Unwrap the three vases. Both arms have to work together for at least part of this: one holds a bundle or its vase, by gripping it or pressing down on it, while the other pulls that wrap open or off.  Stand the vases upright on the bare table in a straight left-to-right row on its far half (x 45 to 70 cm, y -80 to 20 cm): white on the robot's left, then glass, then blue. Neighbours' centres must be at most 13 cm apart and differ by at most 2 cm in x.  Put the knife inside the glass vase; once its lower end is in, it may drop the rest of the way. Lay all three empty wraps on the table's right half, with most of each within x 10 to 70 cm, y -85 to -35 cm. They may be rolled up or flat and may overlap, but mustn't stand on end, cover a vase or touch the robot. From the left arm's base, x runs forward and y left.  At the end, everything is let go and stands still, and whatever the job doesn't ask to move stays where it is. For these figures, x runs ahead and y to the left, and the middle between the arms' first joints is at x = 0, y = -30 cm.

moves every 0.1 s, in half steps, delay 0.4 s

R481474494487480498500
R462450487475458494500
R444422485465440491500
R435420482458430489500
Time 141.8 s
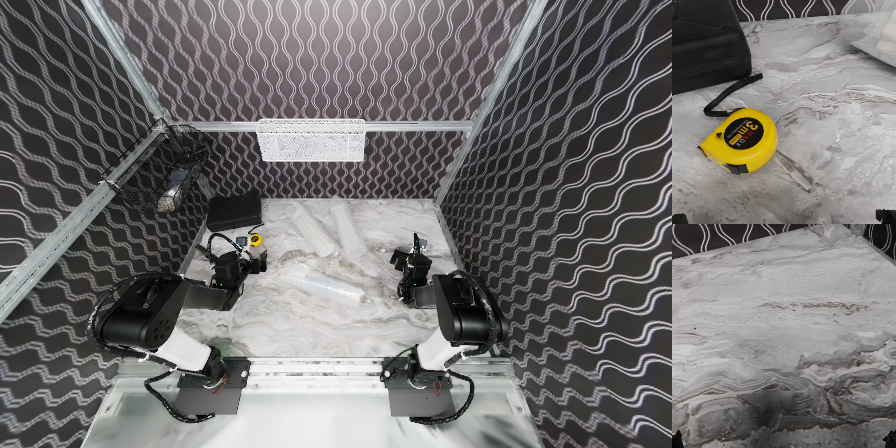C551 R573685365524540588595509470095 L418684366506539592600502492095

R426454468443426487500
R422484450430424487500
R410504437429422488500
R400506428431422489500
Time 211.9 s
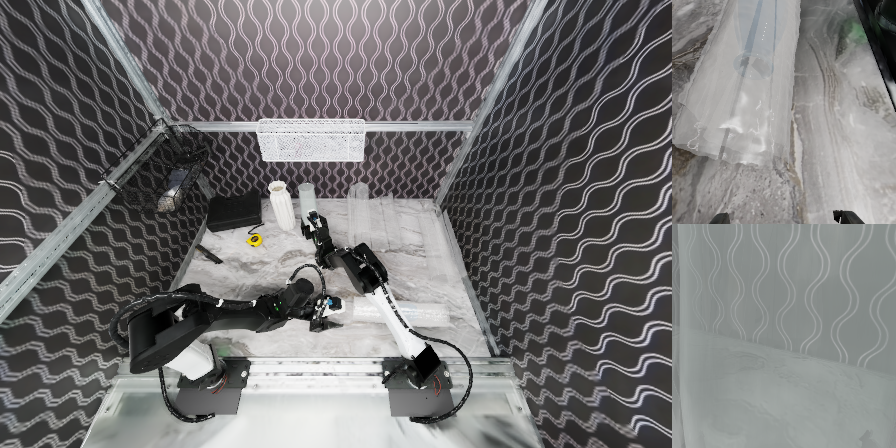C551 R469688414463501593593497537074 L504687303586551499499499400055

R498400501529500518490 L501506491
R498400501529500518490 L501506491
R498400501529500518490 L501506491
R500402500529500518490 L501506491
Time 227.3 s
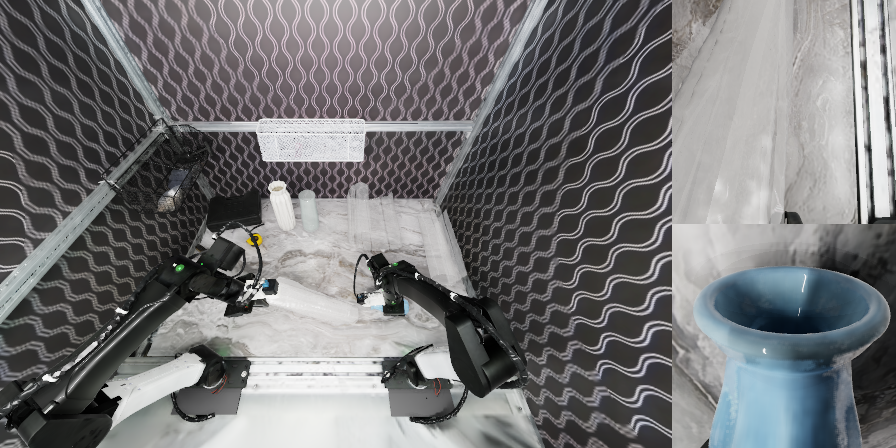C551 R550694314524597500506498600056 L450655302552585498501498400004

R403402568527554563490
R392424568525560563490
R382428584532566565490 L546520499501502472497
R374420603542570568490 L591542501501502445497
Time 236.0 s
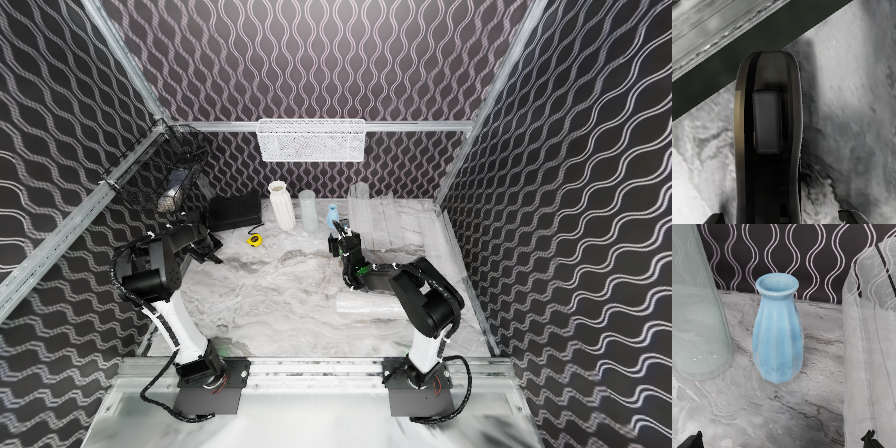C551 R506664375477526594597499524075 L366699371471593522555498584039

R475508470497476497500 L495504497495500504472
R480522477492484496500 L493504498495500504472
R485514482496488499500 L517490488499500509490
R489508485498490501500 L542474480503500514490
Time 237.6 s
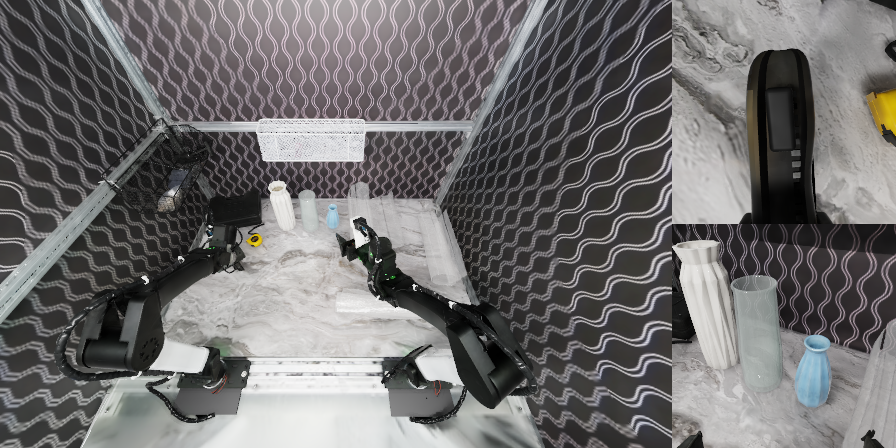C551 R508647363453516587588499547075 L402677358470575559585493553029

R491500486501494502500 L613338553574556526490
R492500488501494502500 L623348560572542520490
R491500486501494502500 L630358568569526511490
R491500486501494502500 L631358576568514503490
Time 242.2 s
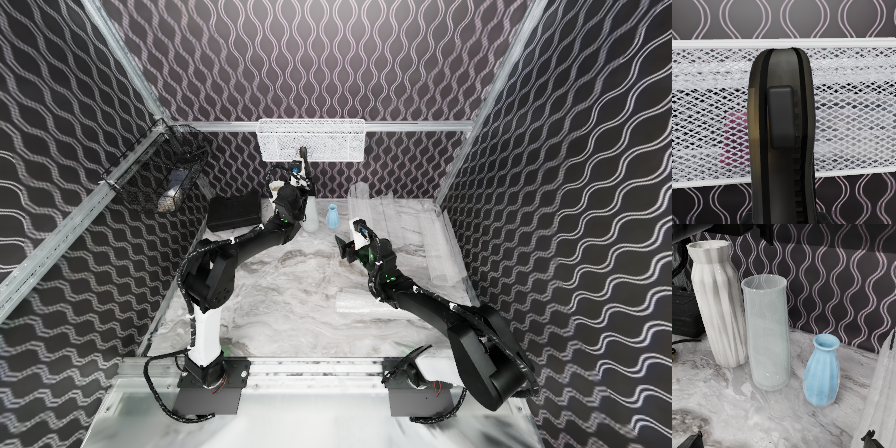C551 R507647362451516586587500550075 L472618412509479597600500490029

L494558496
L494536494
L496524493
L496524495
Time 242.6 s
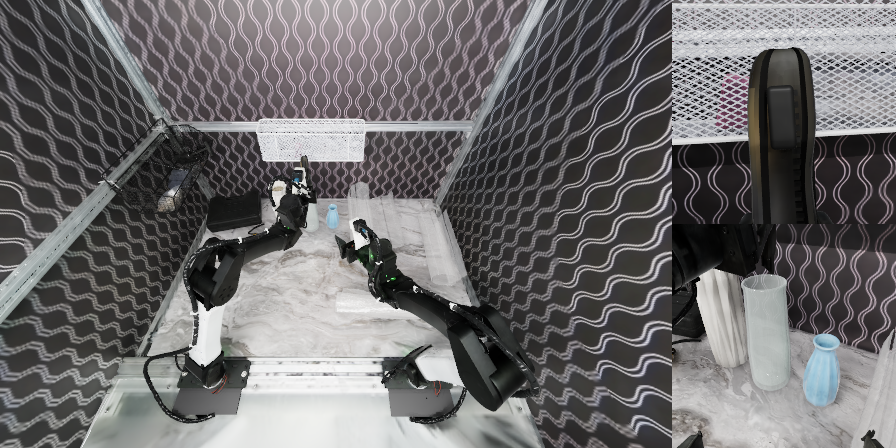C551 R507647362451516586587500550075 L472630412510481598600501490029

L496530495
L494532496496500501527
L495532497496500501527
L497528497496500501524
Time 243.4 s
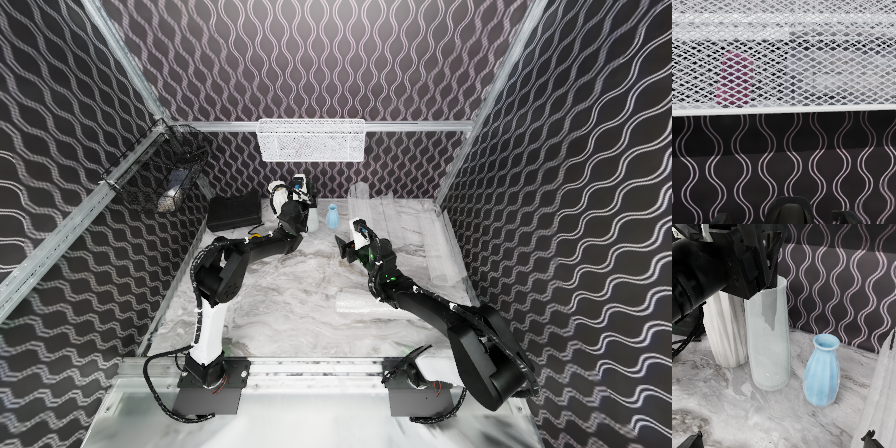C551 R507647362451516586587500550075 L472632412509477597600499490055

L496526461491500503500
L494514424491500503500
L483496392491498503500
L485446374
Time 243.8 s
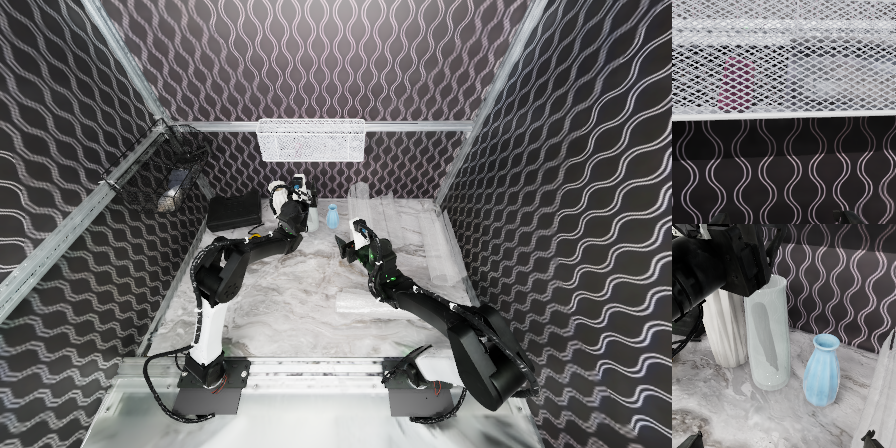C551 R507647362451516586587500550075 L472631411509476597600499490055

L465424368493506498500
L439440368480510503500
L412478369455520511500
L403512372434530518500
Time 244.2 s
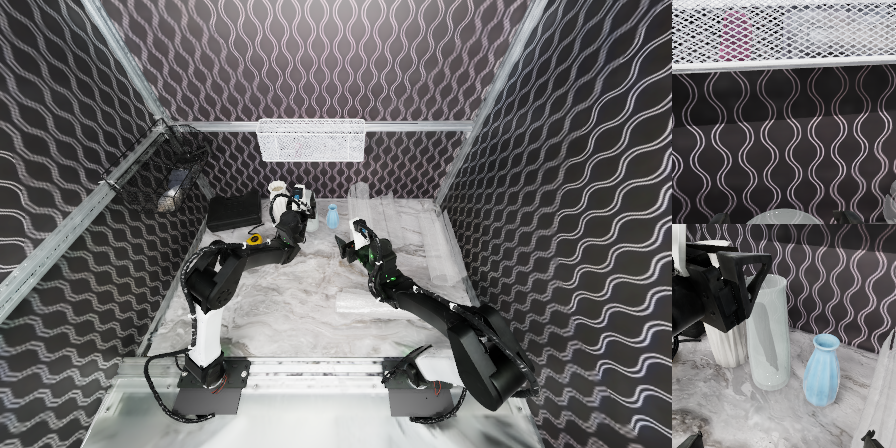C551 R507647362451516586587500550075 L471637399511484598599502489055

L399546374419538523500
L405580367408544527500
L430610378405544525500
L452622387407542525500
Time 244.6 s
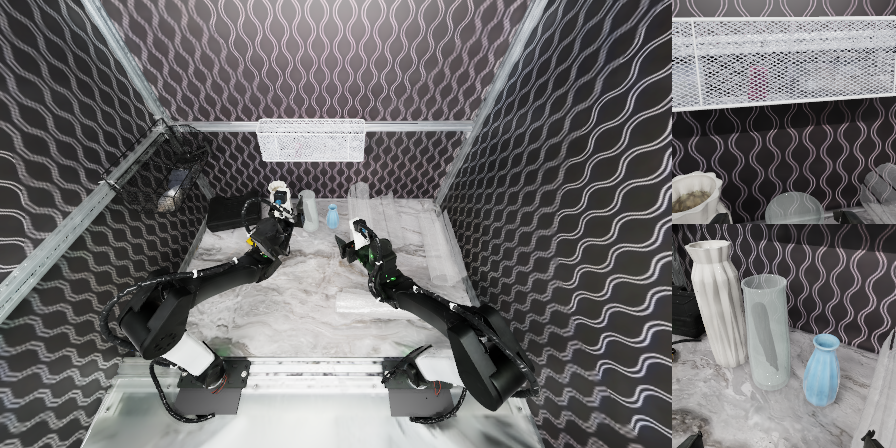C551 R507647362451516586587500550075 L459621378518491598598502483055

L485606417427534516500
L501584439451524510500
L508562455468516504500
L506538468482510502500
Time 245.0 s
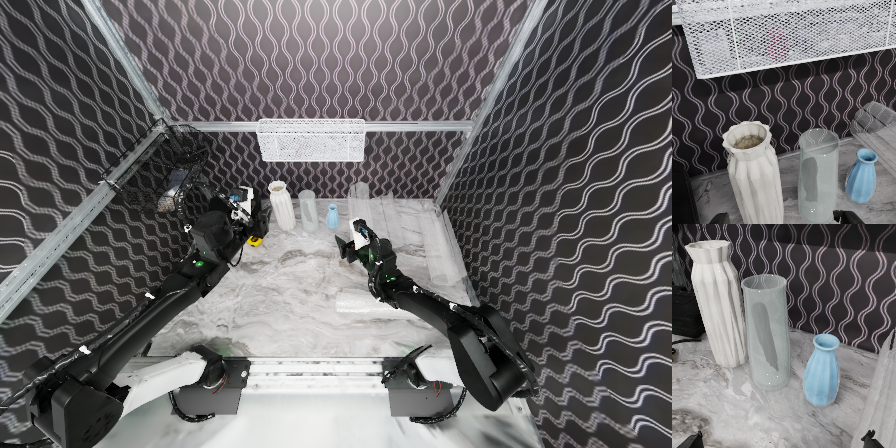C551 R507647362451516586587500550075 L442621363531523592595504468055

L504522475488506502500
L502514480492504501500
L498512482494502500500
L499510484
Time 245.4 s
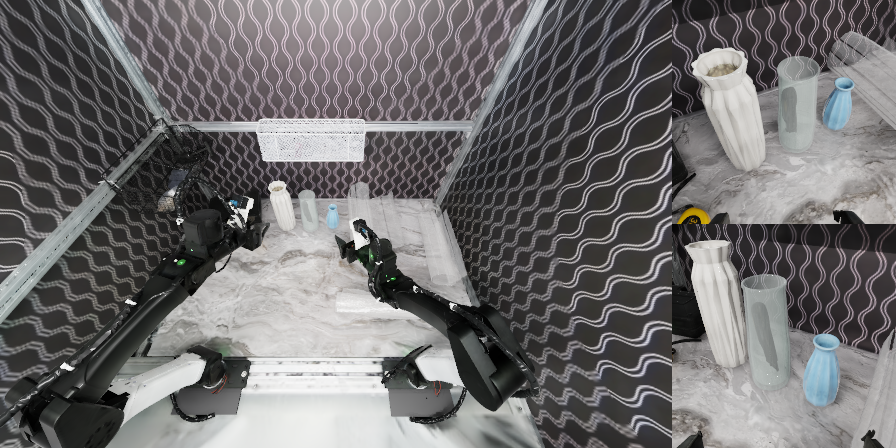C551 R507647362451516586587500550075 L442629357537540584591501460055

L499508484
L499508484
L497508484
L499508484
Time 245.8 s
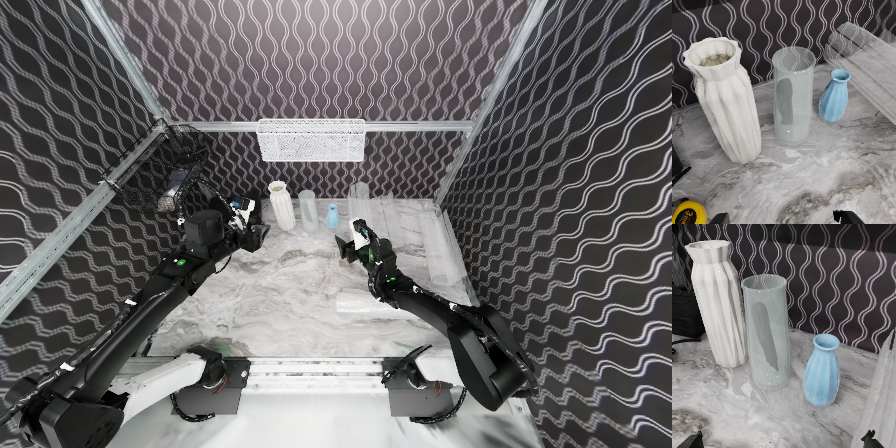C551 R507647362451516585587500550075 L442630357537542583591500459055

L499508484
L499508484
L497508484
L497508484
L499508485
L500508487
L500510487
L498508488
L498508488
L498508488
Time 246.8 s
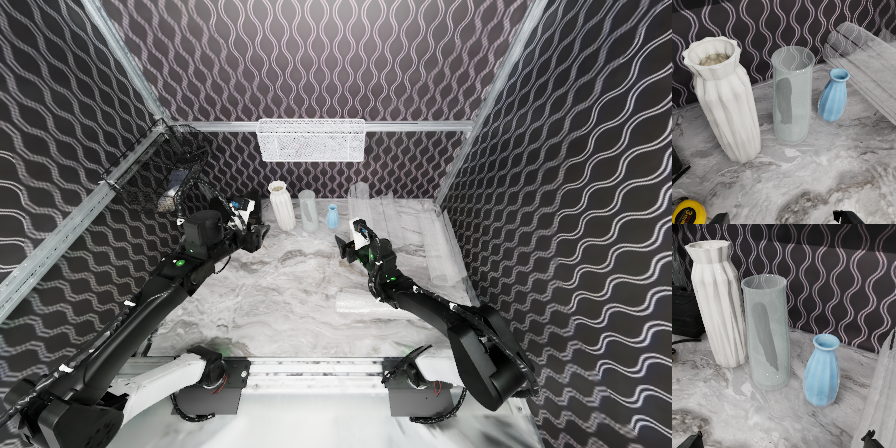C551 R507647362451516585587500550075 L442630356538542583591500459055

L498508488
L498508488
L499508490
L499510492
L499510492
L499510492
L499510492
L500510494
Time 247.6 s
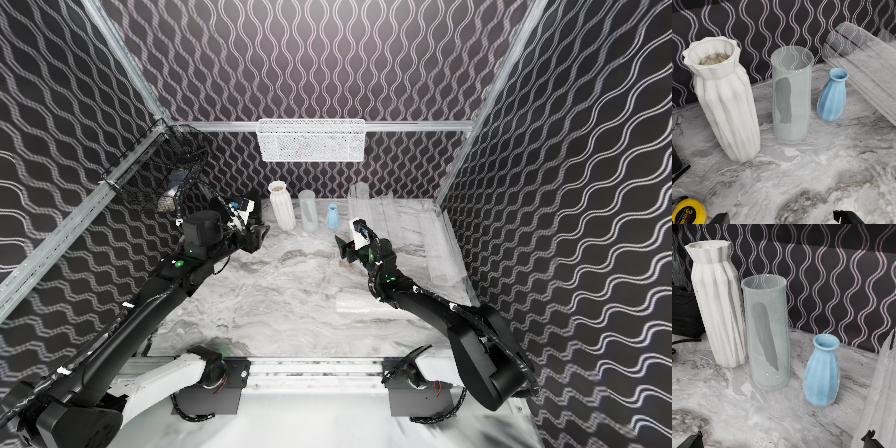C551 R507647362451516585587500550075 L442630355538542582591500458055

L500510494
L500510494
L498510494
L498510494
L498510494
L500510494
L500510494
L500510494
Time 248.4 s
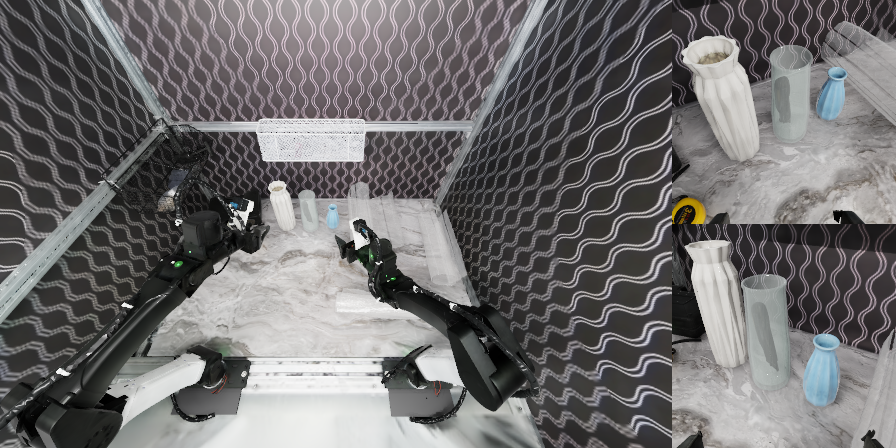C551 R507647362451516585587500550075 L442630355538542582591500458055

done
